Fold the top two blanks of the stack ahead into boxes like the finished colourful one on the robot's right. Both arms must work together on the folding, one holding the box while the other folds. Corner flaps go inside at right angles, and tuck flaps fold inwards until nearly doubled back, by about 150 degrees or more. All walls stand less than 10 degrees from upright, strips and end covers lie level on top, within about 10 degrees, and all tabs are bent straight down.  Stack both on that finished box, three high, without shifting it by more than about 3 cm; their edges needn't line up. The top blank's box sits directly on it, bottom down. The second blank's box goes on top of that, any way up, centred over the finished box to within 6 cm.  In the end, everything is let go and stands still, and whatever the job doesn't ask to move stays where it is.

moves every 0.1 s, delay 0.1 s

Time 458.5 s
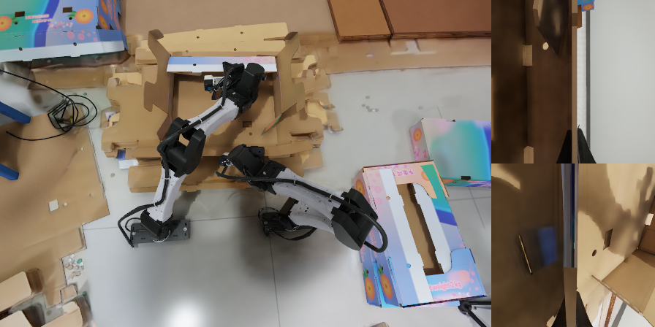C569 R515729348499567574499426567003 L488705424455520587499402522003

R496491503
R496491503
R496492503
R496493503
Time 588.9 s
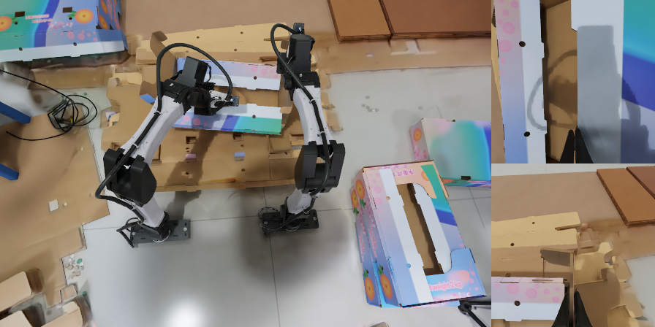C569 R545686417505552585600498495003 L484703381540581544493551414000

R498503499 L498498474504498500500
R498503499 L497501478504498500500
R498503499 L496502481505497500500
R498503499 L496502478505498500500
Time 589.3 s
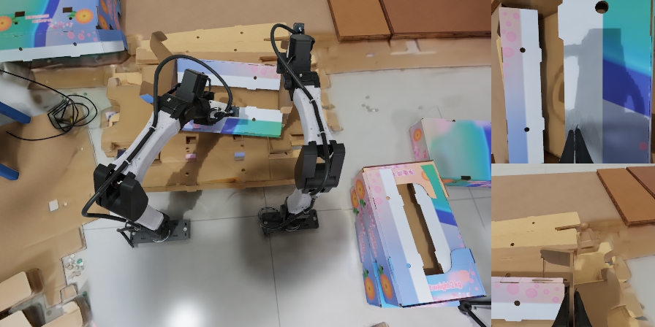C569 R545686417505552585600498495003 L485703374540578548492555417000

R498503499 L497499484504498500500
R498503499 L496499487503497500500
R498503499 L496502488503497500500
R498503499 L496503486503497500500
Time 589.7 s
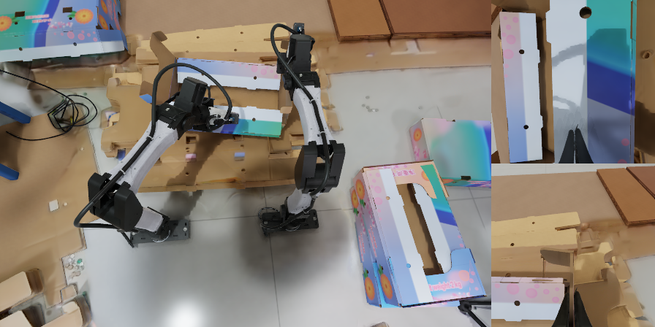C569 R545686417505552585600498495003 L484703370541576551492558419000

R498503499 L497501486504498500500
R498503499 L497500489503498500500
R498503499 L497501489503497500500
R498503499 L496502489503497500500
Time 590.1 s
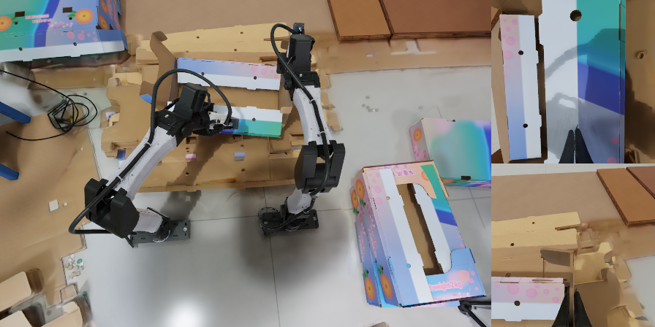C569 R545686417505552585600498495003 L484703367541574553492561421000

R498503499 L497502489502497500500
R498503499 L496501492502497500500
R498503499 L497501494
R498503499 L497501495
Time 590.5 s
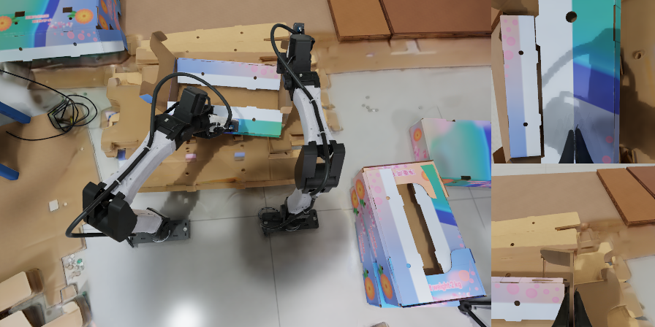C569 R545686417505552585600498495003 L484704366540574554492562422000

R498503499 L497500495
R498503499 L497500495
R498503499 L498500496
R498503499 L499500498
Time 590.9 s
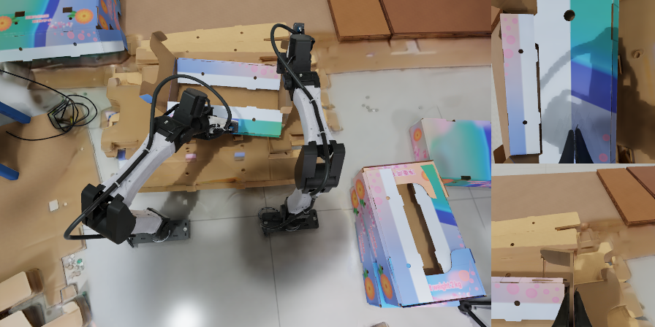C569 R545686417505552585600498495003 L484704365540573555493562422000

R498503499
R498503499
R498503499
R498503499
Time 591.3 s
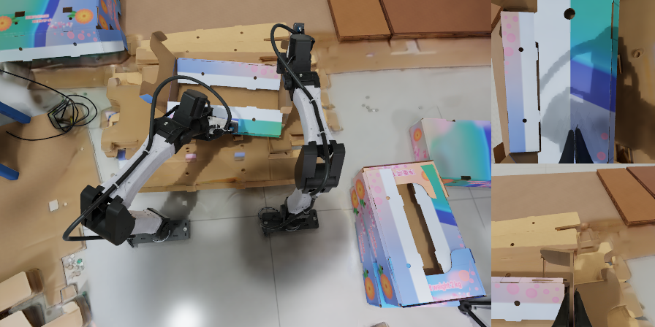C569 R545686417505552585600498495003 L483704364539573556494563422000

R498503499
R498503499
R498503499 L501490506
R498503499 L501479513
R498503499 L502476525496500500500
R498503499 L505480536494500501500
R498503499 L503493541491500502500
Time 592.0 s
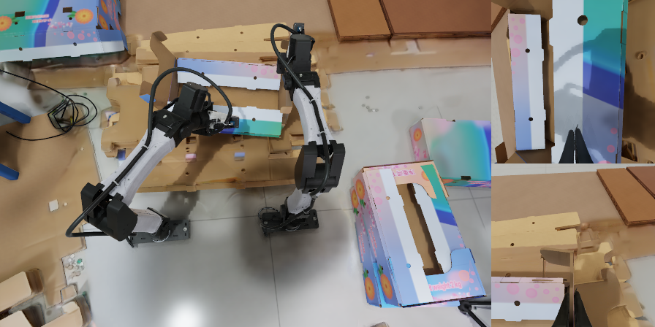C569 R545686417505552585600498495003 L484698367538575554494560421000

R498503499 L503499542489500502500
R498503499 L507506538491501501500
R498503499 L510513536494501500500
R498503499 L512522529495502500500
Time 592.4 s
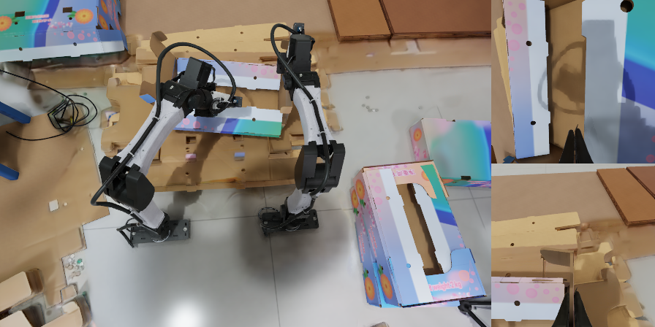C569 R545686417505552585600498495003 L485699379534582546495551414000

R498503499 L512527526495501500500
R498503499 L508519519497501499500
R498503499 L505508514
R498503499 L502501504
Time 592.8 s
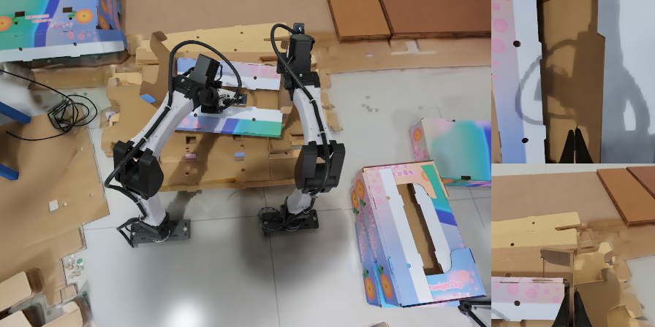C569 R545686417505552585600498495003 L488706385533584542493547412000

R498503499 L501502499
R498503499 L500500491503501498500
R498503499 L498498483505501499500
R498503499 L497489479509501498500
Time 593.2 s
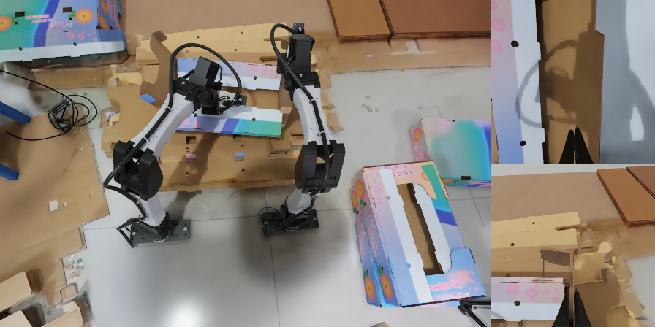C569 R545686417505552585600498495003 L488708384534583544494549413000

R498503499 L497487477511500499500
R498503499 L497492477510500499500
R498503499 L496497477509499500500
R498503499 L496501485505499501500
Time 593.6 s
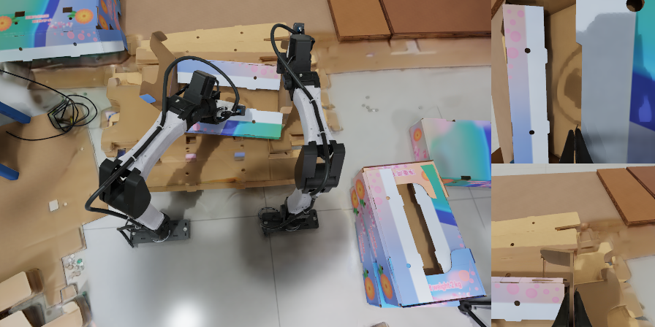C569 R545686417505552585600498495003 L488704377537575555494560421000

R498503499 L496503486504499501500
R498503499 L497504489505499501500
R498503499 L497504486505499501500
R498503499 L497502490503499501500
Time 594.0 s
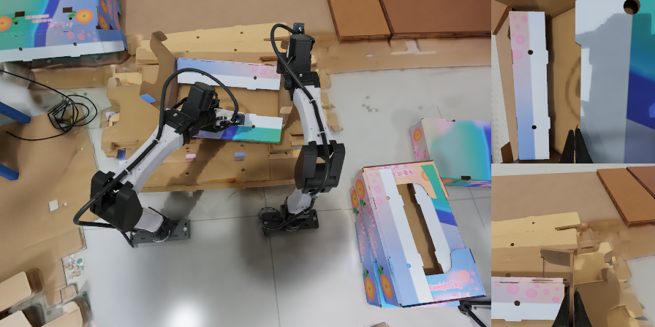C569 R545686417505552585600498495003 L488704372537571560494566425000

R498503499 L497503492502499501500
R498503499 L497503494502499501500
R498503499 L497503493502499501500
R498503499 L498504493502499501500
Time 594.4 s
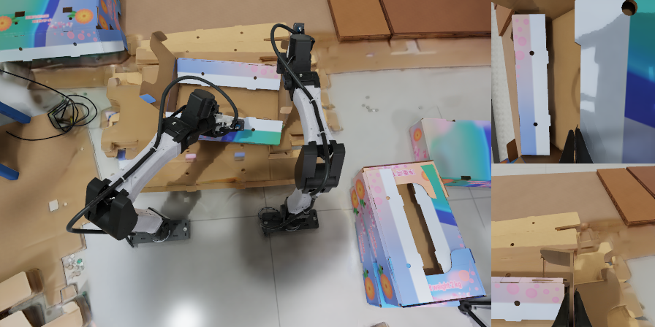C569 R545686417505552585600498495003 L487704369537568563494569428000

R498503499 L498504493503499501500
R498503499 L498504493
R498503499 L498504495
R498503499 L498503498
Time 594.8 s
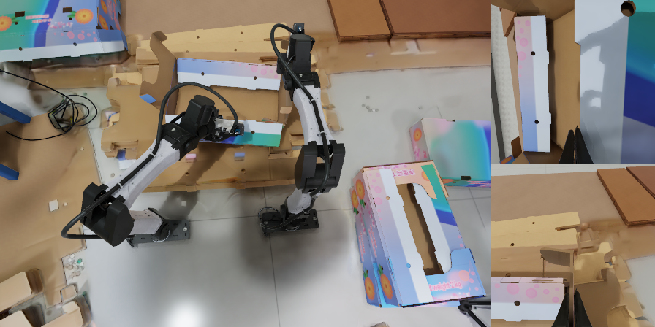C569 R545686417505552585600498495003 L487704367537566565494572431000

R498503499 L498503500
R498503499 L498503500
R498503499 L498503500
R498503499 L498503500
R498503499 L499502500
R498503499
R498503499
R498503499
R498503499
R498503499
R498503499
R498503499 L500489512500500500514
R498503499 L501477524500500500512
